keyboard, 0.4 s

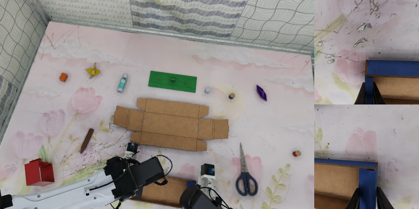R 116 740 -24, -19 93 30, 96 24 -13, 25. L -90 741 13, -8 100 2, 98 8 -15, 8. Camera 767, 1 94 35, 100 -1 0

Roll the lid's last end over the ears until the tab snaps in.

R> f2 s1 k1 l4 x1 L> x7
